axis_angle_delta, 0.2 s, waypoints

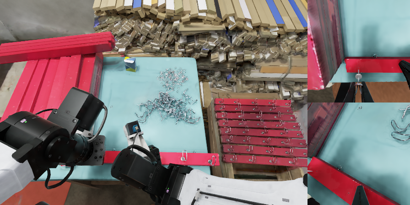R 182 73 29, 52 44 -74, 41 -88 -24, 0. L 173 168 80, 17 1 -99, -1 -100 -1, 11. Camera 56 5 569, 48 1 -88, 1 -100 0

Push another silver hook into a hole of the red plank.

right position: -0.2 -0.2 -0.3; rotation: -0.85 0.48 0.23 1.5
left position: -0.2 0.0 -0.5; rotation: 0.25 0.93 -0.25 0.6; gripper: 0.0
